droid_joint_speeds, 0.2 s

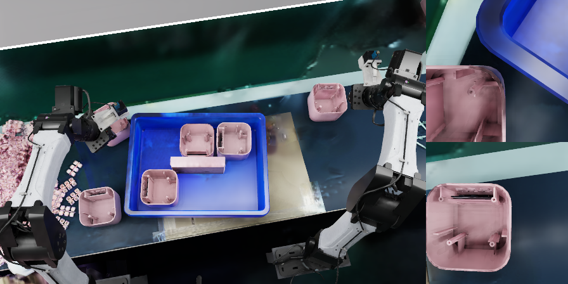R joints -30 108 98 -59 -13 -20, 398 -499 161, 42 2 -91, -12 -99 -8, 25. L joints -8 114 94 -54 17 55, 433 200 102, 22 -32 -92, -90 -42 -7, 26. Camera 45 -34 1051, 31 -5 -95, -17 -99 0

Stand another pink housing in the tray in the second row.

[0.00, 0.00, 0.00, 0.00, 0.00, 0.00, 0.73, 0.01, 0.02, -0.20, 0.21, 0.00, 0.01, 0.73]
